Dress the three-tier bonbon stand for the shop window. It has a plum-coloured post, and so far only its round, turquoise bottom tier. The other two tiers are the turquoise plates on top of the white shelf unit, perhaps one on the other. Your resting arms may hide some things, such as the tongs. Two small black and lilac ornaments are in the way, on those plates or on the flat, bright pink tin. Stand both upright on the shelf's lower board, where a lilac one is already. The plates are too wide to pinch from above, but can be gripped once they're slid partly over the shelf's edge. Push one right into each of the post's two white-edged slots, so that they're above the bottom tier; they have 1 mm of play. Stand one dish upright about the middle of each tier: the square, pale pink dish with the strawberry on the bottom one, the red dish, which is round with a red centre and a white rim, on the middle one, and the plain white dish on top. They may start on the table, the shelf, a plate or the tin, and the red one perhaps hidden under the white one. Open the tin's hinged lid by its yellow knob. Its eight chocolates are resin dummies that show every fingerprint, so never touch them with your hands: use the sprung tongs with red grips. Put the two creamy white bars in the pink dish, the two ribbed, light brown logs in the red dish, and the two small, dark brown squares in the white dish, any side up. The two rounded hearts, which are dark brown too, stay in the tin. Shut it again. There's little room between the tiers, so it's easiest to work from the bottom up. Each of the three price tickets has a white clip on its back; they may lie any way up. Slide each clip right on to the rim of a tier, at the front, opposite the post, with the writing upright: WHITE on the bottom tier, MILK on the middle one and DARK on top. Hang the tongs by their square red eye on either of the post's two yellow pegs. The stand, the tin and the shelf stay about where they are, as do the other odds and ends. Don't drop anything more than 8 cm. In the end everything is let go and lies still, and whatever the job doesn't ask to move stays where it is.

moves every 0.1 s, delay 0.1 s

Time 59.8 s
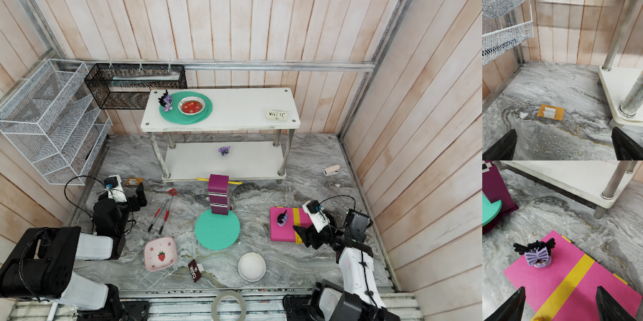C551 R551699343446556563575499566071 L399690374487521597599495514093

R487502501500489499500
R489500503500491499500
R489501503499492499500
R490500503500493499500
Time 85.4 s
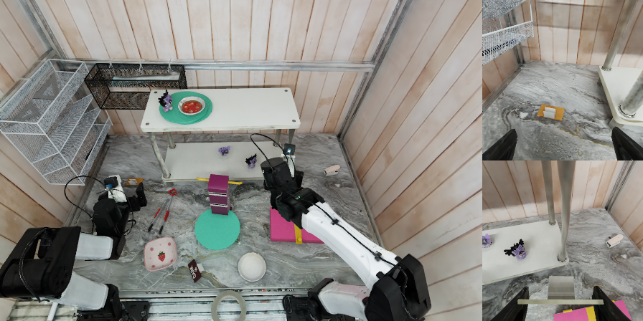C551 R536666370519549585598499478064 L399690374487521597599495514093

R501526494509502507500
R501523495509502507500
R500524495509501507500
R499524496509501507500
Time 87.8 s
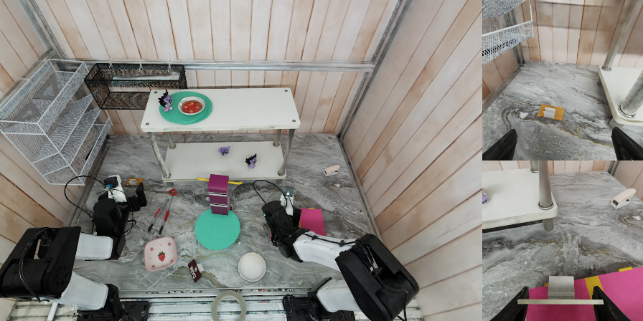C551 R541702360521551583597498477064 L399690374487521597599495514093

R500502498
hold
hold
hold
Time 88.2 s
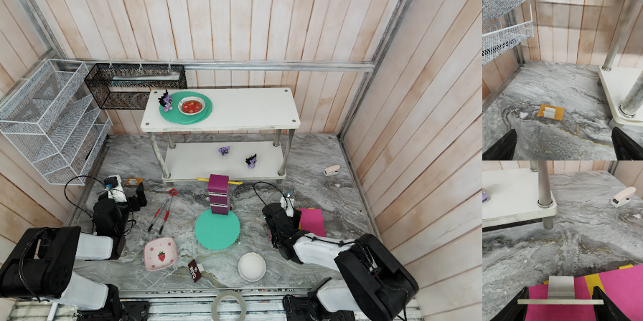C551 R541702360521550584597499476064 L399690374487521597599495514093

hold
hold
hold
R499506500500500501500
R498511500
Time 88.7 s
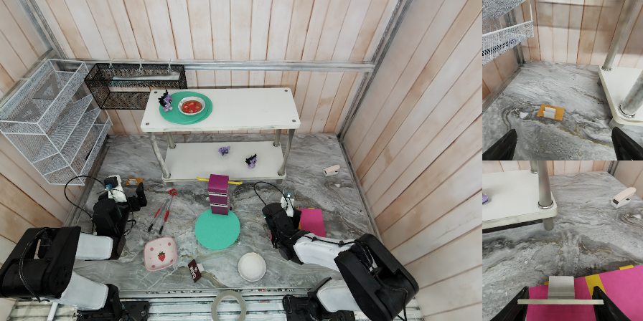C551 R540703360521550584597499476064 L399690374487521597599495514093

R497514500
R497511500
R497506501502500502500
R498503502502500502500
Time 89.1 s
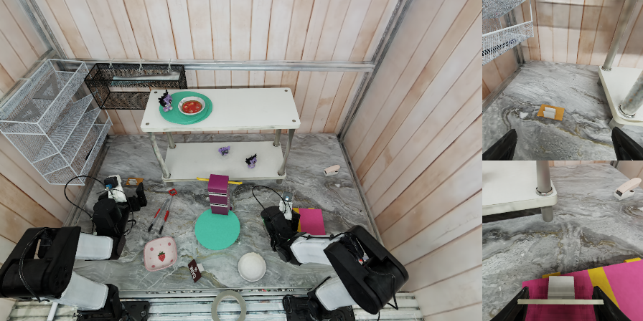C551 R540708359521552583597498477064 L399690374487521597599495514093

R499503502
R500505501500500501500
R500507500
R500506500
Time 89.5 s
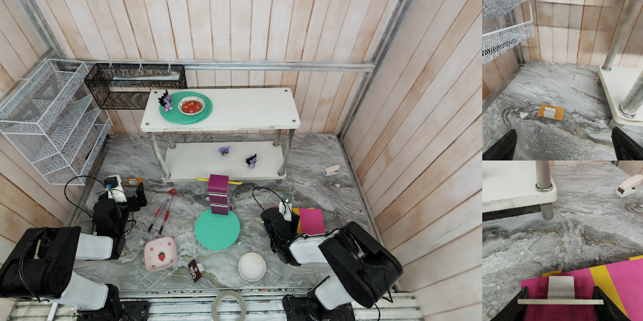C551 R540710359521552583597499476064 L399690374487521597599495514093

R500503500
hold
hold
hold
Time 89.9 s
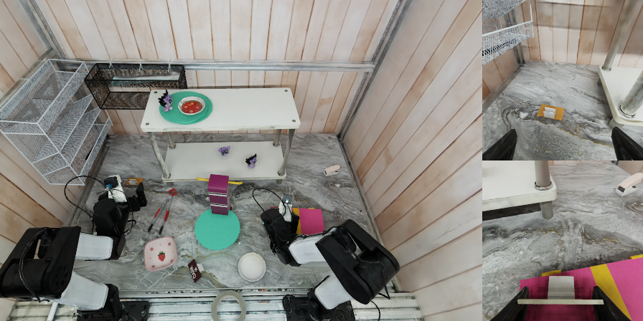C551 R540710359521551583597499476064 L399690374487521597599495514093

R500502500499500500514
R500502500499500500514
R500502500499499499509
hold
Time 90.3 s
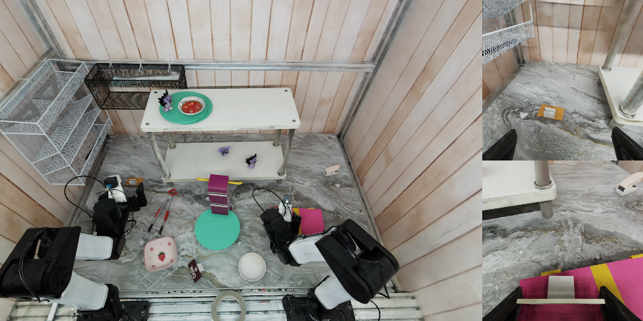C551 R540710359521551583597499476077 L399690374487521597599495514093

hold
hold
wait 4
R501498496498500499500
R502496492497501498500
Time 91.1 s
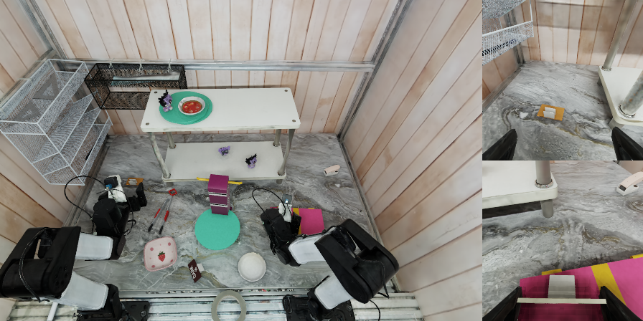C551 R540711359521552583597499477077 L399690374487521597599495514093

R502490489497501498500
R500482488
R498478489499501500495
R498478491499500499495
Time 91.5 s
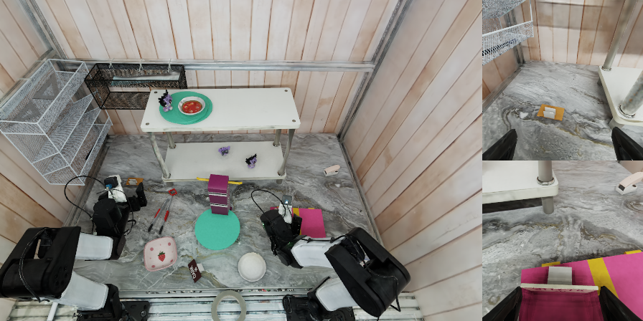C551 R539708355519554582598497479076 L399690374487521597599495514093

R497484493496495497492
R496490494492490494492
R496493495489486493492
R494492496488483492492
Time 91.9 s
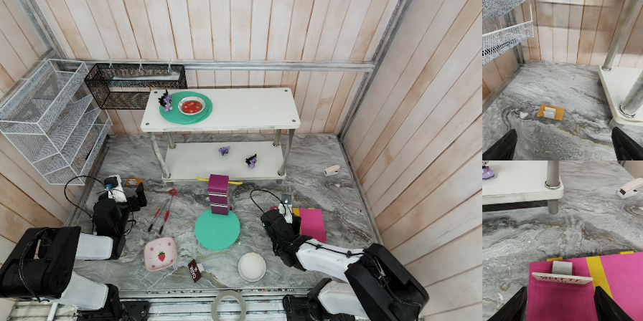C551 R538705353515558580599493487065 L399690374487521597599495514093

R495490497489483493492
R494489497490482494492
R494489497490482494492
R494488498491482495492
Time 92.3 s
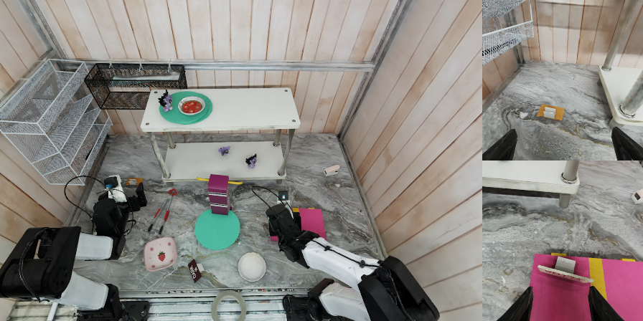C551 R538703352507565575599486503053 L399690374487521597599495514093

R493488499491482495492
R494488499491482495492
R494488499492482496492
R495488499492481496492
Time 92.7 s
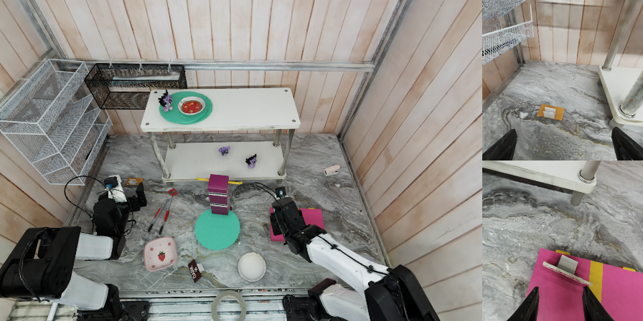C551 R538701353499572569596482520041 L399690374487521597599495514093

R495489498492481496492
R495489499492481496492
R494490499492482496492
R495493499491482496492
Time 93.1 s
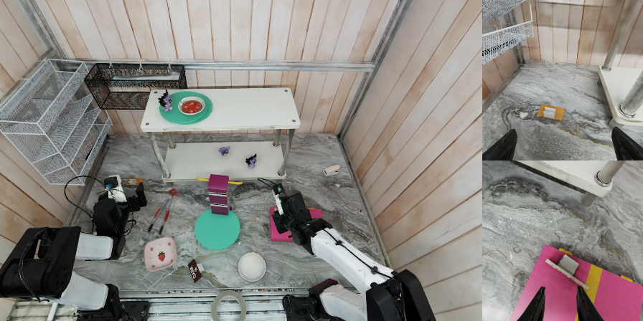C551 R538699353492577563591480536029 L399690374487521597599495514093

R496495498491482496495
R497496497491482496500
R497495497491482496500
R497495497491481496500
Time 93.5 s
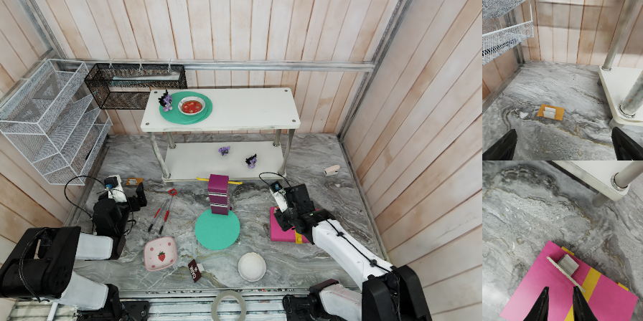C551 R538699353487583554584480551024 L399690374487521597599495514093

R497495498491481497500
R498495497490482497500
R498496496490482497500
R498496496490482497500
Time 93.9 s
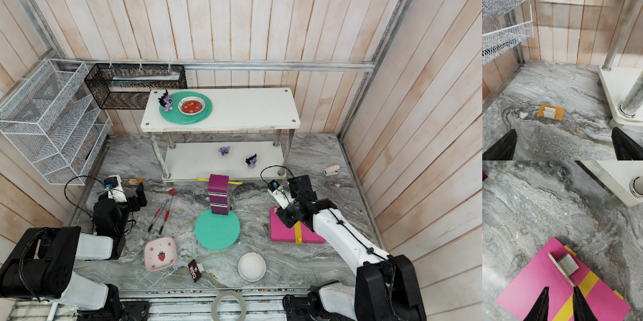C551 R539699354483588544574481565024 L399690374487521597599495514093

R498496495490481497500
R498497495490481498500
R498496494490482498500
R499497493490482498500
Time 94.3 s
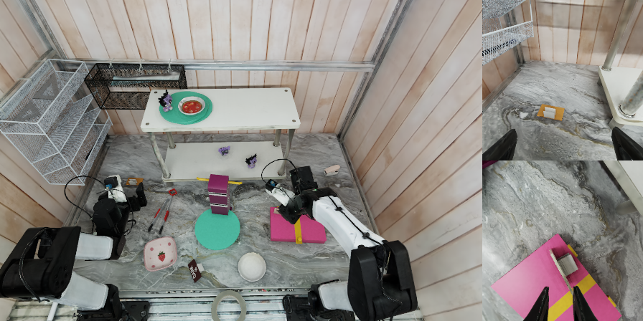C551 R540699355481592534562485577024 L399690374487521597599495514093

R499497493489482498500
R499497493489482498500
R499498493489482498500
R499498492489482498500
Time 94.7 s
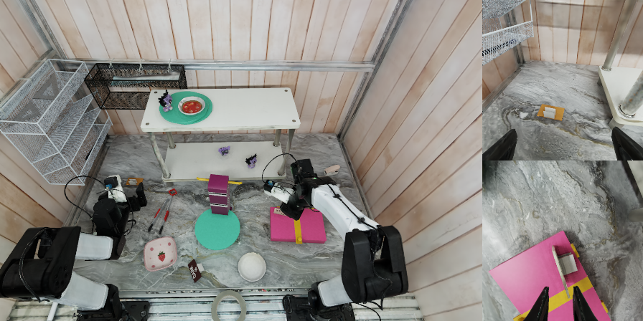C551 R540700356481595523548489587024 L399690374487521597599495514093

R500498492489483499500
R500498493489484499500
R499498495489486500500
R498497496490487500500
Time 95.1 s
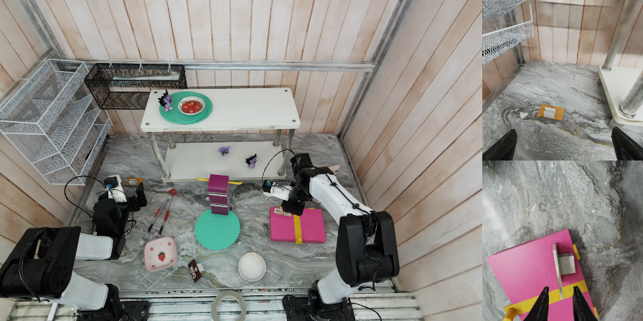C551 R541700357481597513534494594024 L399690374487521597599495514093

R498497496492490500500
R498497495493493501500
R498496493494495501500
R498496492494497502500
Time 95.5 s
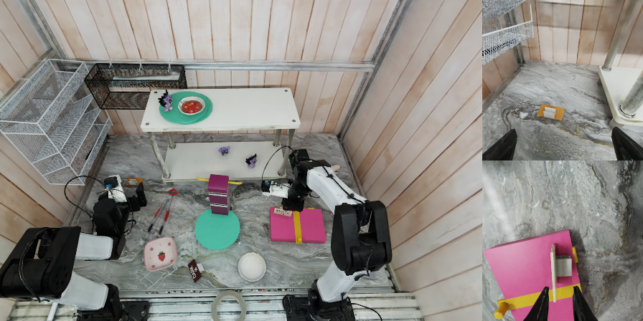C551 R541701359482598508526497597024 L399690374487521597599495514093

R498496492495499502500
R498495492495499502500
R498495493496500502500
R498496494496500502500
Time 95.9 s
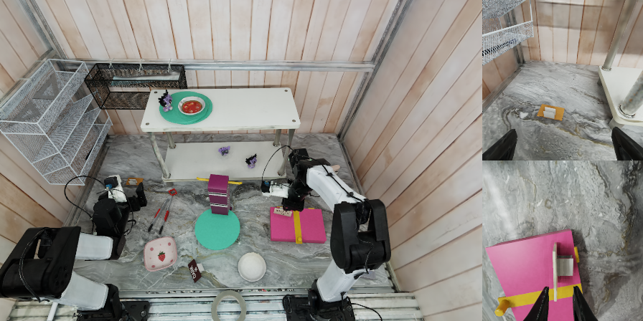C551 R541700358481598506525499597024 L399690374487521597599495514093

R498498494497500501500
R499499496
R499500498
hold
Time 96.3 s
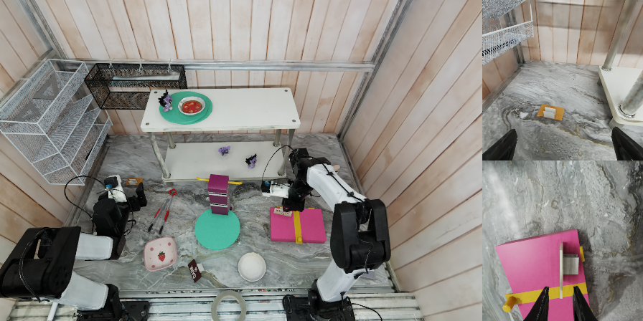C551 R541700356480598503525502597024 L399690374487521597599495514093

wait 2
R499506504502500500500
R498511506
R497515507503500501500
R498514505
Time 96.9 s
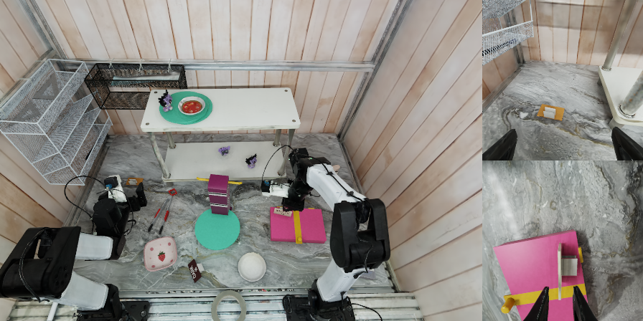C551 R540701358480598504525501597024 L399690374487521597599495514093

R498514501
R498513499
R498515497500500500500
R498515496
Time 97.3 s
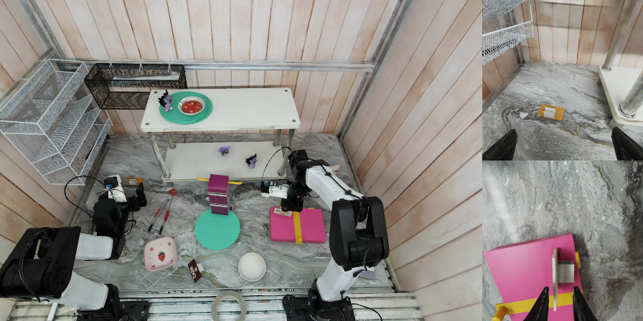C551 R540704358480598505525500597024 L399690374487521597599495514093

R498515497499500500500
R497513497
R497511497
R498508497
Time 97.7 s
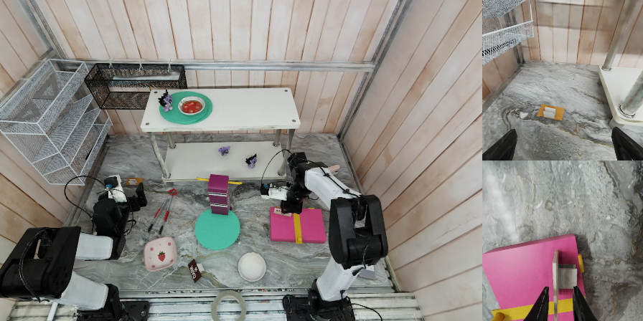C551 R540706358480598504525501597024 L399690374487521597599495514093

R498507497
R498506497
R498506496499500500476
R498505497499500500476
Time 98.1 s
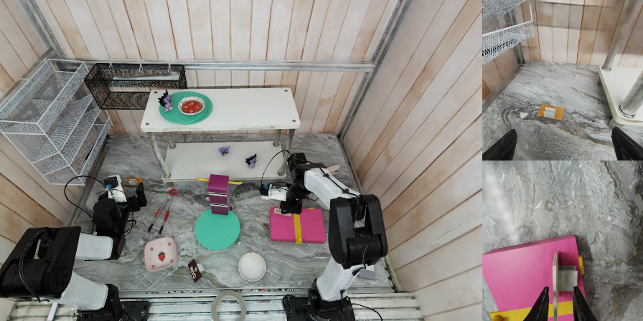C551 R540707358480598504524501597008 L399690374487521597599495514093

R499503498499500500492
R499503498
R499503498
R500503498
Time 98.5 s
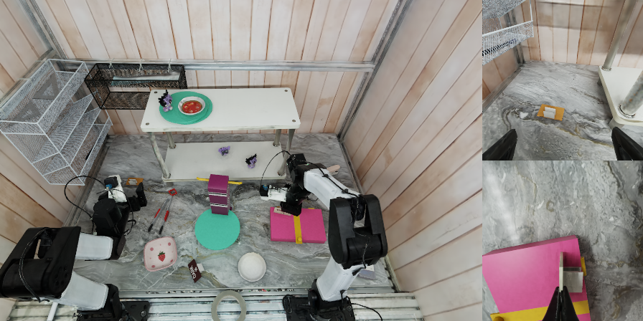C551 R540707358480598504524501597002 L399690374487521597599495514093

R500503498
R500503498
R500503498
R500503498
R500503498
R500503498
R500503498
R500503498
R499494494498500499499
R498485490497500499499
R490479481497500499499
R484473472497499498499
R479470468
R478472467
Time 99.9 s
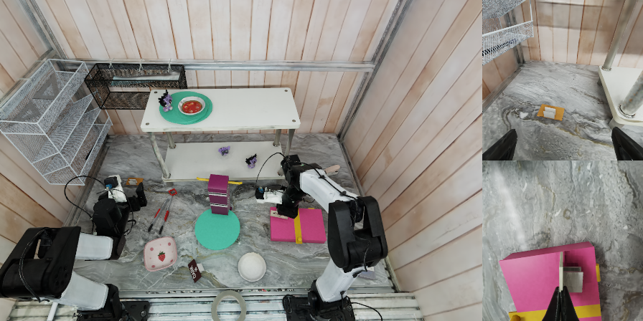C551 R533703351480598500521504598002 L399690374487521597599495514093

R477480466499502498499
R476486467499503497499
R484489477499504497499
R484490479500504498499
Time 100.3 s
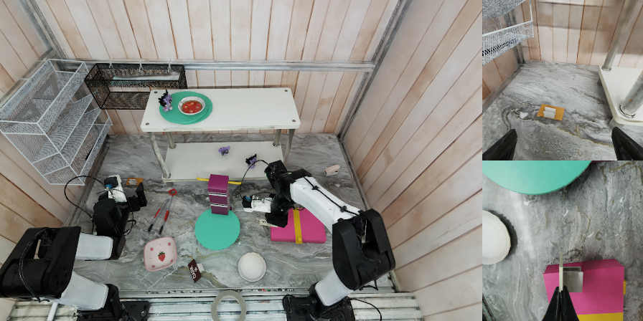C551 R522700340480598497518507598002 L399690374487521597599495514093

R482490480501504498499
R477491477502503498499
R472491476503501499499
R472492479503502500499
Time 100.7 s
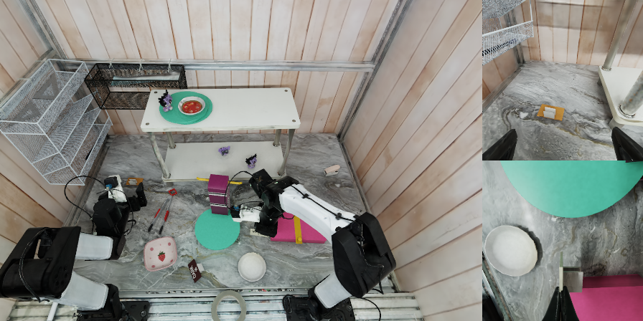C551 R514701331482598494516509598002 L399690374487521597599495514093

R472493482504502500499
R470494484505501501499
R468496485505501501499
R473497489504501501499
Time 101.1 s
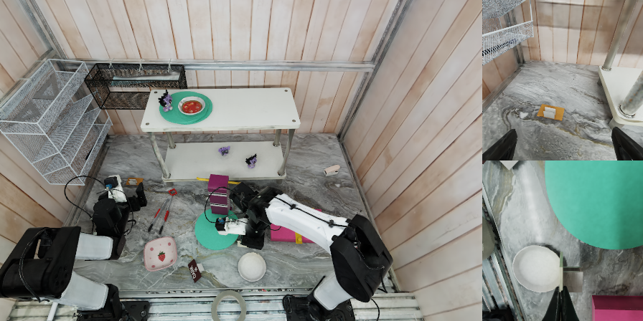C551 R503701322482598492512510599002 L399690374487521597599495514093

R472499491504501501499
R468501492505500501499
R470498496505500502499
R465497498506499504499
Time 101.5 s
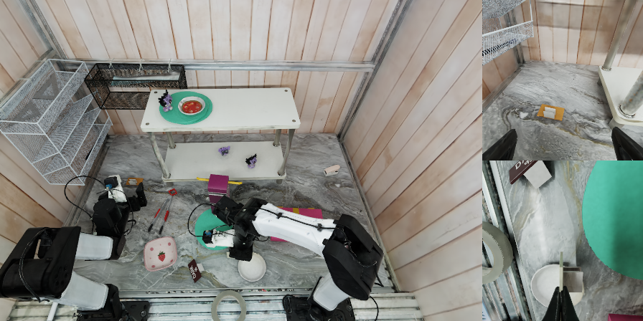C551 R495704314484598490508511599002 L399690374487521597599495514093

R462495503507499505499
R466494505508499505499
R467494507508499504499
R471493511508500504499
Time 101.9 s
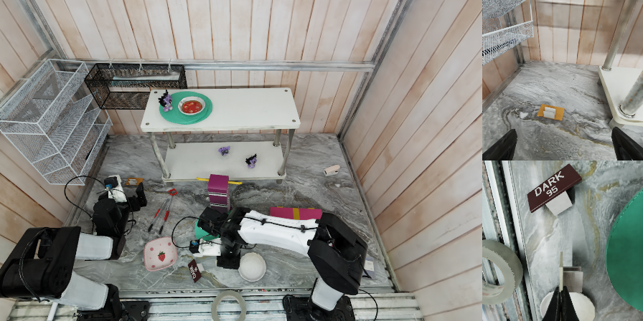C551 R487707311484598491504510599002 L399690374487521597599495514093

R472493514507500504499
R475493513507500504499
R481491513507500504499
R483491513506500504499
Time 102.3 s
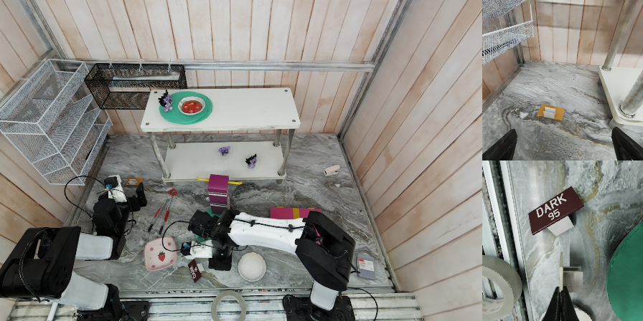C551 R481708311483598492502508600002 L399690374487521597599495514093

R483491515506500504499
R483491516506500504499
R483492516506500504499
R483491515506500503499
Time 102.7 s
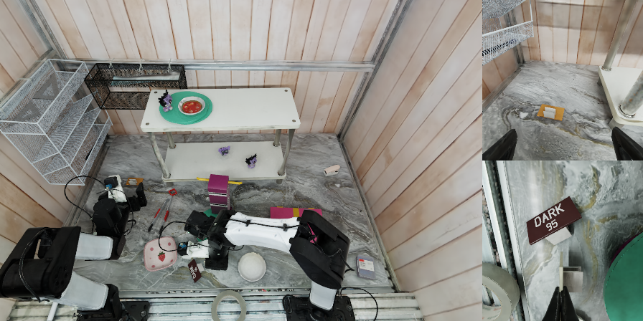C551 R479709312483598493502508600002 L399690374487521597599495514093

R484491515506500503499
R487490513506500503499
R490489512506500503499
R492489511506500503499
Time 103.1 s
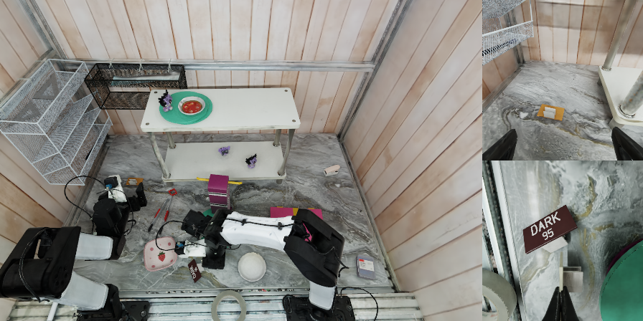C551 R477710313483598493502507600002 L399690374487521597599495514093

R491488511506500503499
R492488511506500503499
R493490510505500503499
R496493507503500502499
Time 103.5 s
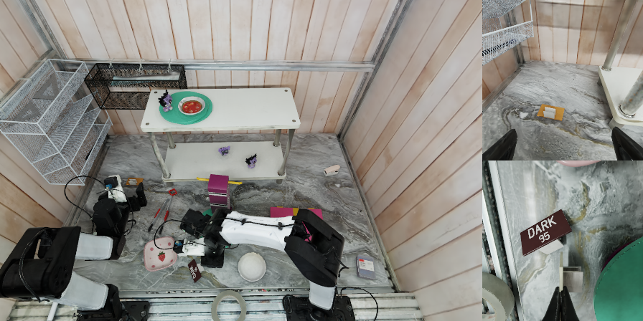C551 R475708315481598497502504600002 L399690374487521597599495514093

R498495504
R499496502
R500497502
R500498501
